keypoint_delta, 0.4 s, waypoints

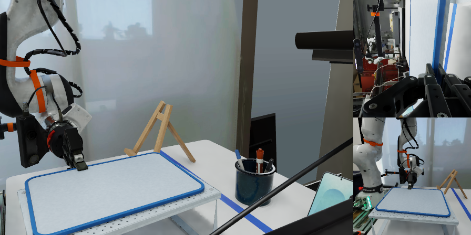R -205 262 571, 54 16 -83, -8 99 14, 9. Camera 404, 0 25 97, 100 0 0

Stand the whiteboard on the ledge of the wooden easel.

R496496497499513502499495500
